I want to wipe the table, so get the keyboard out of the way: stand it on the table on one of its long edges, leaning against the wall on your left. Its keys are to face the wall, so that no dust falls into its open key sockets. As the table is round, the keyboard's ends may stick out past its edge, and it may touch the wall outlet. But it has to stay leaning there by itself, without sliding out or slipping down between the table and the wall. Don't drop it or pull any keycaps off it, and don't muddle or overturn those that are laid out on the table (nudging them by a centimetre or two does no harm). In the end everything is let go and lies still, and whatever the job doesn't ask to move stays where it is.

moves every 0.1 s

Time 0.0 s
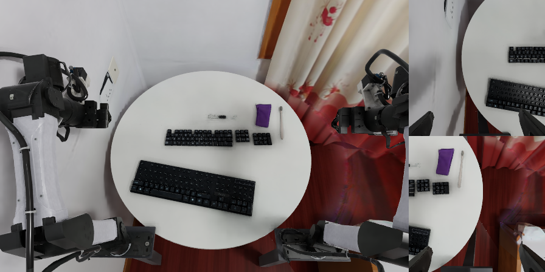C558 R599640349499588547600502498092 L422640353502588547600499499092

R492506495500497499500 L511510502498504503500
R483511491501494499500 L522520504497507506500
R476513487502491498500 L529526507497509508500
R481504490504493498500 L519516504499505507500
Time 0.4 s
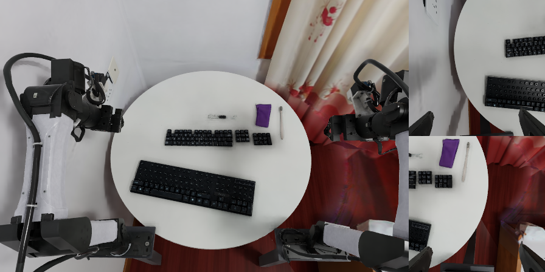C558 R594645346497589545600502504092 L429648355502591542599503489092

R481504489504493498495 L518513501500505508494
R479508490504493498495 L521515501501506509494
R475513487503491498500 L528521500501508510500
R483507491503495499500 L518513499502505508500
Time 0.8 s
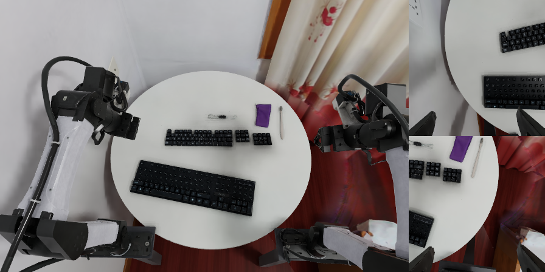C558 R587649342494589546599500514088 L438656355499592539597511478086

R483507491504495499500 L517512497503505508500
R480510491504494499500 L520513497504507509500
R475513487503492499500 L527519495504509511500
R484507491503495499500 L517512497503505508500
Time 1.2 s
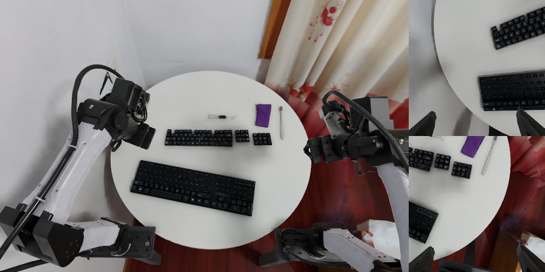C558 R580654338491588546597498523088 L447663353495592540592520467086

R484508492503495499495 L516512496505505508494
R480511491504493498495 L519513496507507509494
R476514488503492499500 L524517492506509510500
R475515487504492499500 L523518490507510510500
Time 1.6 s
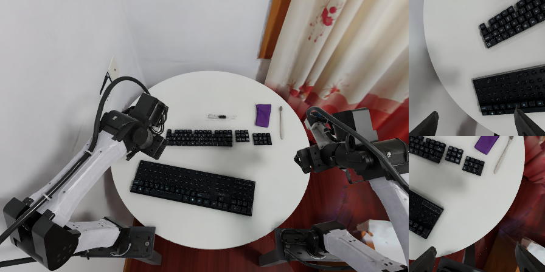C558 R573659334487588546594496534083 L455670351491590543586529457081

R474516488504492499500 L523517489509511510500
R477514489503493498500 L519514489509509509500
R477515490503493498494 L519513488510510509493
R474518490504492498494 L520514487511511509493
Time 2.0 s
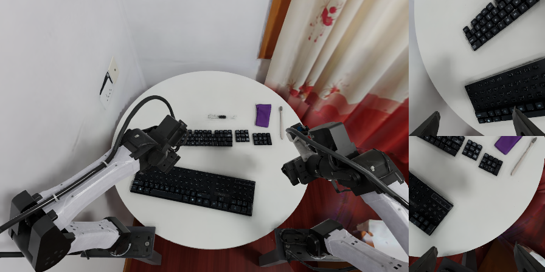C558 R564665330483587546588492547079 L464678346489586550574540447076

R479515491503493499500 L516510489510509508500
R478516490503493499500 L514510488511510507500
R475516491504491499500 L516510487513511507500
R478515491504493499500 L513509487511510506500
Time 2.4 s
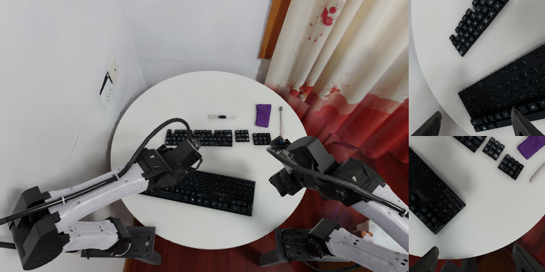C558 R555672326479587545581490558078 L471685340490581558561551439074

R478516491504492499494 L512508487512510506493
R474518491504491499494 L513508486514512505493
R479515493503492499500 L510505488512510504500
R479517493503492498500 L508505487512511504500
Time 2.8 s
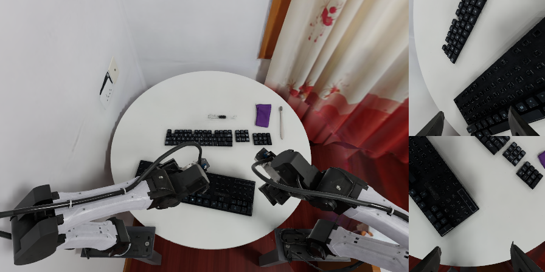C558 R547678322475586544573487567073 L475690334495575566549560437068

R475520493503489498500 L511506485514513504500
R480516493502491498500 L508504488512511504500
R479518493502490497495 L506504488512512505492
R474519493504487498495 L507504486514514505492
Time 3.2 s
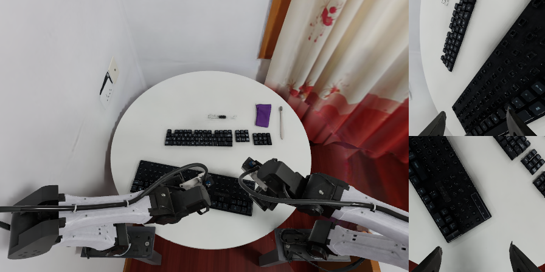C558 R539684320471586543564484575070 L479694328503567574537568437062

R480517494503490498500 L505502489512512505500
R482519493502488496500 L503502489513513505500
R476519494503485497500 L506502487515515504500
R471524492504482496500 L504505483516518506500
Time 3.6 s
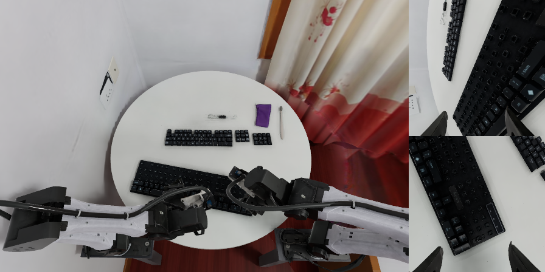C558 R531690318467585541554482582069 L481698323513559579523576439061

R472527491503480495500 L502504484517518508500
R481518493502485496500 L500499492513512506500
R483516493502486496500 L500497495513511506500
R482514493502486498500 L502496495512511505500
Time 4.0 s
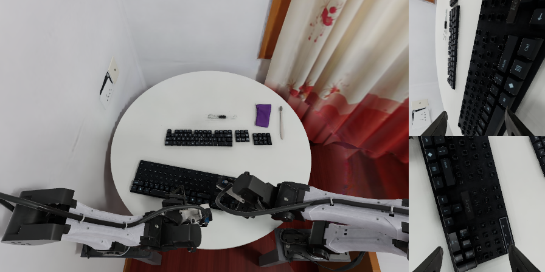C558 R524697317465585539541477588068 L482701319523551583509583446061

R481516492501485498500 L501497494512512506500
R488513492500488498500 L500496497510508505500
R489510492500489498500 L500495499509507505500
R488508493500490499500 L502495499508506504500
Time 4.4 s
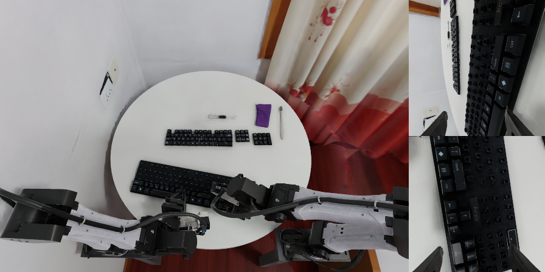C558 R521701317464586536532475591068 L482702317529547584500587451061

R488508494500490499500 L501495499508506504500
R489507494500491500500 L501495499507505504500
R489506494500491500500 L501495499507505504500
R489507494500492500500 L502495499507505503500
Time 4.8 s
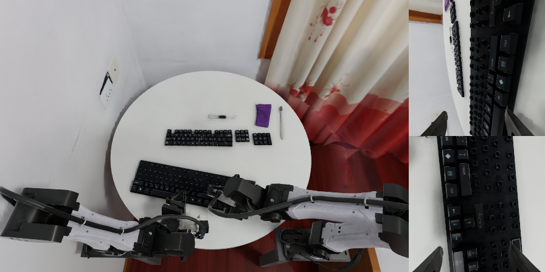C558 R518703317463586535527474593068 L482702316532544584494589456061

R490508493500492499500 L502495499506505503500
R491506493500493500500 L501496500505503502500
R493503494499494500500 L501495500504502501500
R495501495499495501500 L501495500504501500500
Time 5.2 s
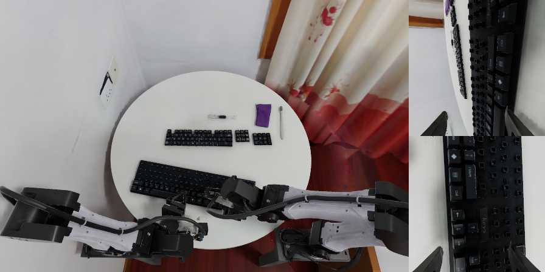C558 R517705316463586534523473594068 L482702316533543584490590458061

R495501495499496501500 L501495500503501500500
R496500495499497501500 L501495500
R496500496499497501500 L501496501
R497500496 L501497500
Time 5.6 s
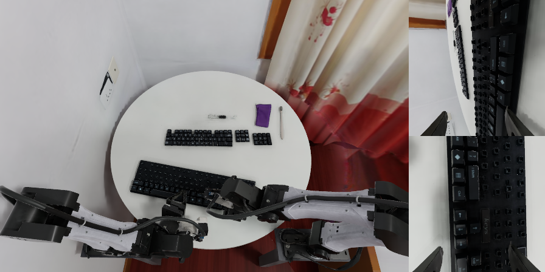C558 R516705315462586533521474594068 L482701316534541585490591460061

R497500497
R499500498
hold
hold
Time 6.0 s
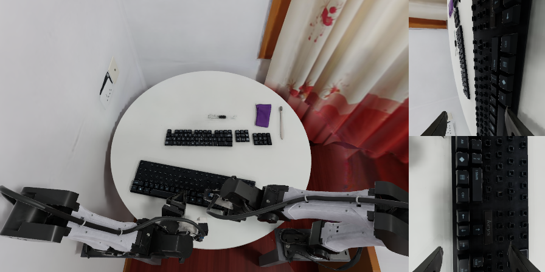C558 R516705315461586532520474595068 L482701316534540585490591461061

hold
R493507500
R488511499500499500500
R490512499
R495511501
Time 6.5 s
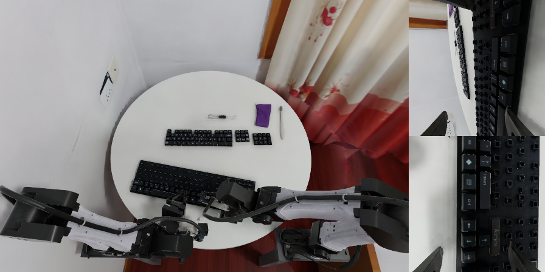C558 R513708314461587531518474595068 L482701316534540585490591461061

R496509502
R500511501
R503512500
R503509500
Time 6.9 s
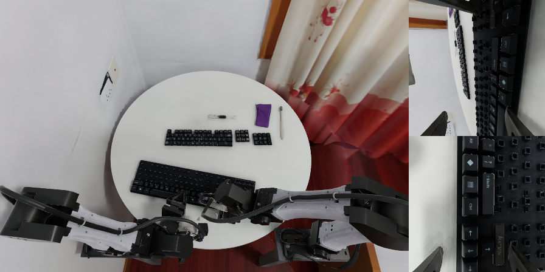C558 R512712314460586531518474595068 L482701316534540585490591461061

R502508501
R501508501
R501509501
R502507500
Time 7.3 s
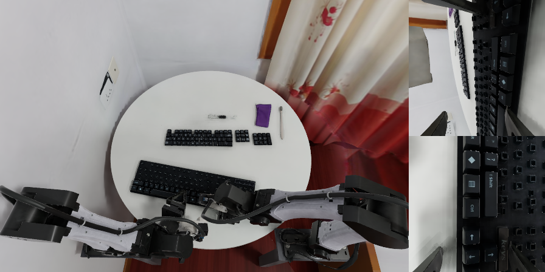C558 R511713315459586531518474595068 L482701316534540585490591461060

R503505500
R504505500
R504505500
R505505500
R504505500
R504505500
R504505500
R504505499
R504505499
R504505499
R504505499
R504505499
R504505499
R504505499500500498494
R504505499500500498494
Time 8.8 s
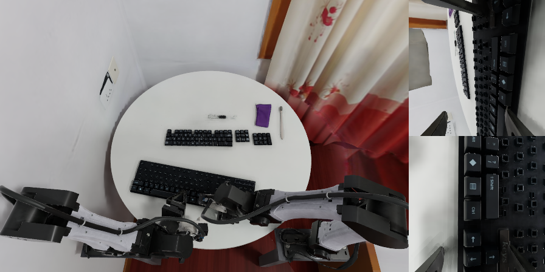C558 R511714314458586531518475595064 L482701316534540585490591461060

R504504500500500498488
R505504501500501498488
R505503502501501498488
R504503502501501498488
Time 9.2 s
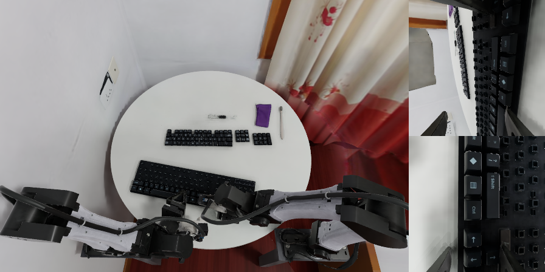C558 R511714315459586532518474595047 L482701316534540585490591461060

R504502500500500499488
R503502499499500499488
R502502498499499499494
R502502499499499499494
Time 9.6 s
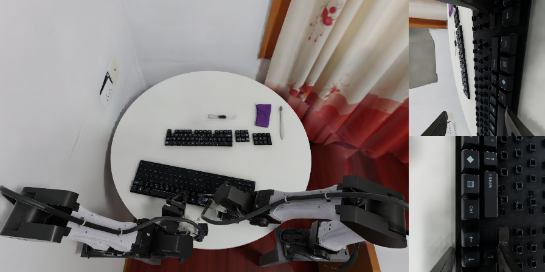C558 R511714315460586532519473594045 L482701316534540585490591461060

R502496499496500500494
R501491499492500501504
R500484501486499503500
R499479502480499505500
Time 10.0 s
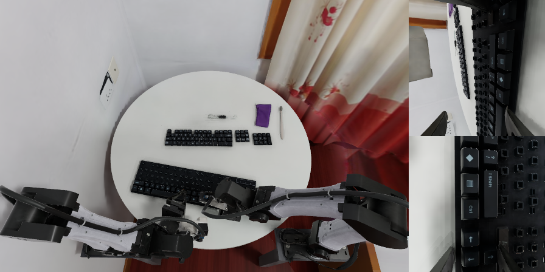C558 R513713315461588526518480596045 L482701316534540585490591461060

R496475503477499508500
R495473504476500509500
R495473505476500510500
R494473507476501510500
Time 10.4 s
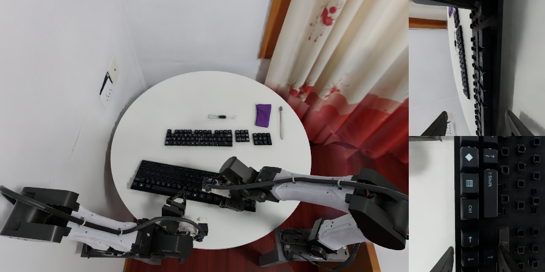C558 R514707317457590504518504598045 L482701316534540585490591461060

R493479505483501508500
R492485503490501506500
R492488502495501505500
R492489501496501504500
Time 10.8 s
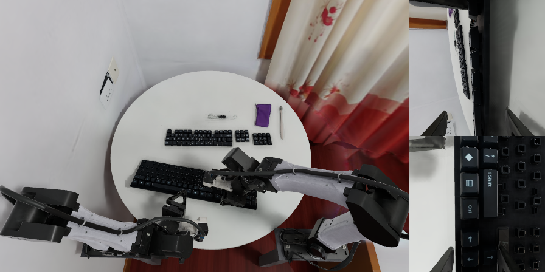C558 R514706318456589496518513597045 L482701316534540585490591461060

R492489501497501504500
R492489501497501504500
R492490501497501504500
R492490501498501504500
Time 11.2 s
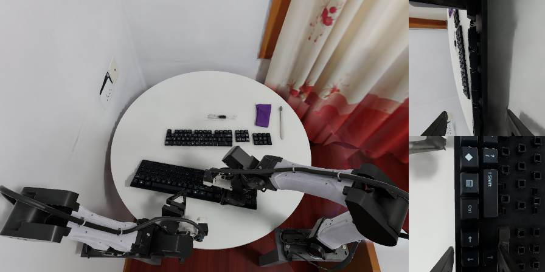C558 R514705318455589494518516597045 L482701316534540585490591461060

R492491501499501504500
R493492501500501504500
R493492501500501504500
R495493501
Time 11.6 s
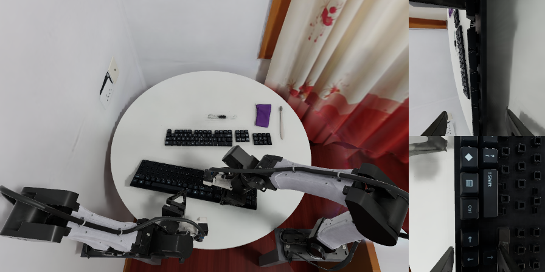C558 R514705317455589493519517597045 L482701316534540585490591461060

R495493501
R495494501
R496495502
R497495502
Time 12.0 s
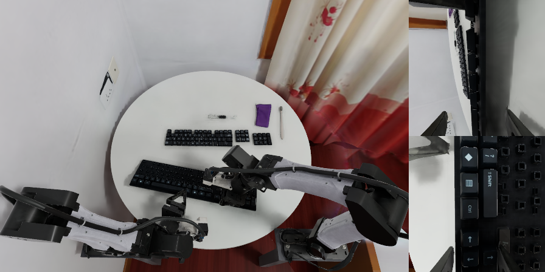C558 R513704317454589492520519596045 L482701316534540585490591461060

R497495503
R497496503
R497496503
R498496503
R498496503
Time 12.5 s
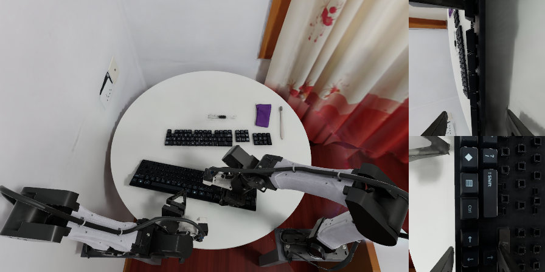C558 R513704317454588492520520596045 L482701316534540585490591461060

R498496503
R498497503
R499497503503499501500
R499497504503499500500
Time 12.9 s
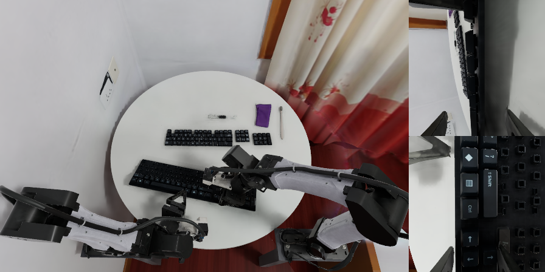C558 R513704317453588492521520596045 L482701316534540585490591461060

R500498503
R500498503
R500498503
R500498503
R500498503
R500498503
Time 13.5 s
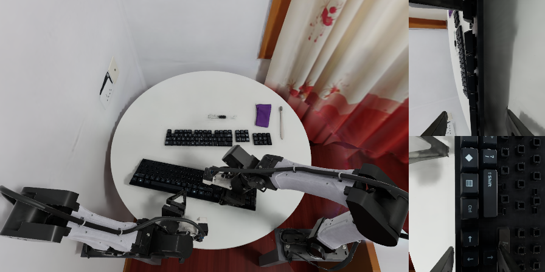C558 R513704317454588493521519596045 L482701316534540585490591461060

R499498502
hold
hold
hold
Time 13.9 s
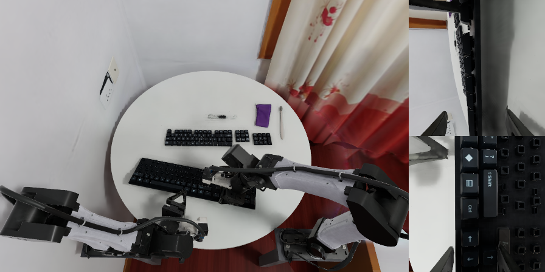C558 R513703318453588494520517596045 L482701316534540585490591461060

hold
hold
hold
hold
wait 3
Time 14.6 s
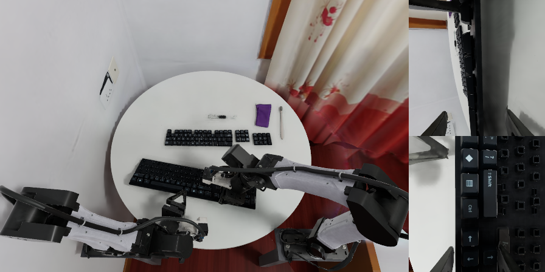C558 R513703318454588494520517596045 L482701316534540585490591461060

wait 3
R501501499500500500490 L503502508499499500495
L507505516499498500495
L508512525499498503493
R501501499499500500504 L505521530500501509495
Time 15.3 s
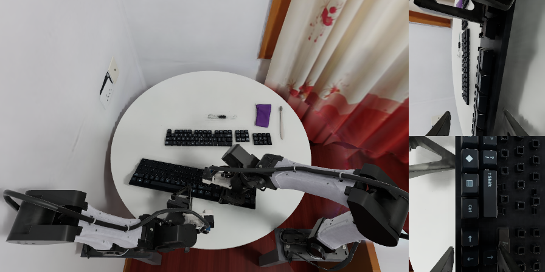C558 R513703318453588494520517596045 L488700322535538586503591459053

L500524525501503512491
R500501499499500500490 L496525517501505515493
R500501498 L494520509500505513494
R500501498499500500504 L493516504500504511500
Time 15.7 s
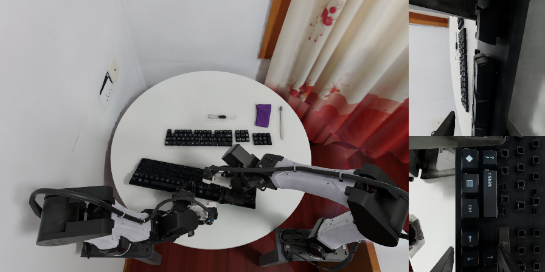C558 R513703318453588494520517596045 L490704328534539586497591459043

R501502498 L492512502500503508500
R500501499499500500490 L491510501500501507500
R501501499 L491510502499501506500
R501502499500500500504 L491509502499500506500
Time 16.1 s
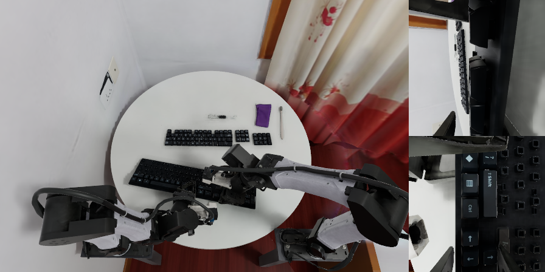C558 R513703318453588494520518596045 L490705328534540585495591459043

L491509502499500505460
R501502499500500500490 L492508500500500505460
R501502499 L494505501500500503479
R502502499500500499504 L494505501500500503479
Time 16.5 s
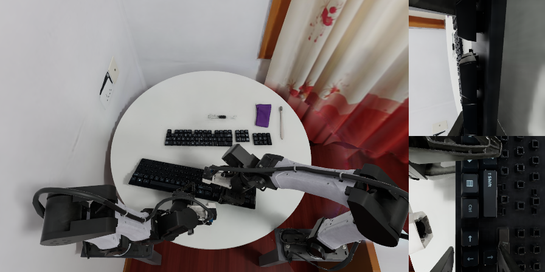C558 R512703318453588493520518596045 L489706328534541585493591459022

R502502499 L495504500500500503479
R502501499500499499518 L495504500
R503500500500499499518 L495503500
R512489502500501499511 L497498501
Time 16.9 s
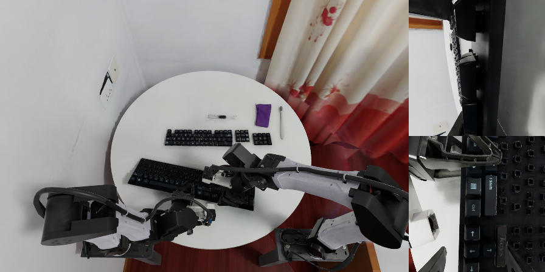C558 R512701317451587493518517597061 L488707328534542584490590458022

R520481504499502497500 L498497501
R524474506499503497500 L498496501
R526466520501508499500 L498482503496499500490
R531464529502512499500 L498469504492499501490
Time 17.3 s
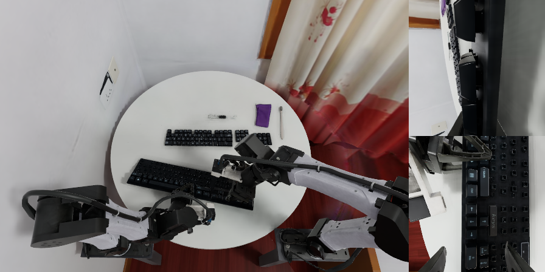C558 R519689320449586496522517596061 L487705328532547582488588454022

R534465540503517498500 L501458507488499500490
R535467544503519498500 L510452509486500499490
R533476541502519498500 L516454509486501496490
R532483535501518497500 L519457509487501494490
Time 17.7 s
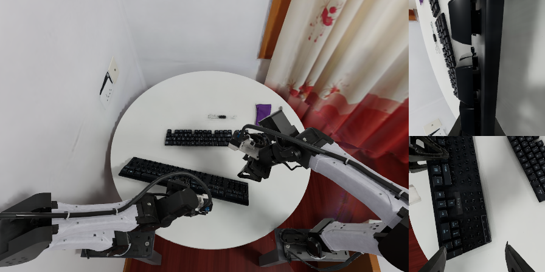C558 R529676334447584511539513591061 L483699329523566572481575437022

R531487531500517496500 L520457510488501492490
R523495521499512496500 L521460508494502491490
R525495521500513496500 L523459510495502490490
R530494522499515495500 L524457512494501490490
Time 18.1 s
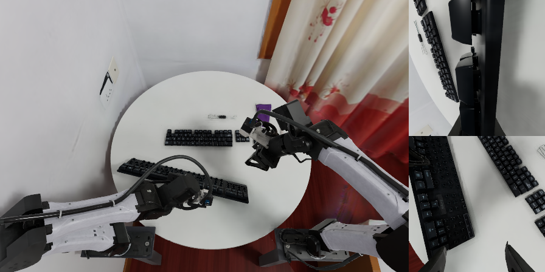C558 R535671341447583519549511586061 L482696330520577560478564426022

R535489528500517496500 L524454516492500490490
R527494521499513496500 L525457515496500489490
R529495519499514495500 L525458514496501489490
R533495519498515495500 L523460514494501491490
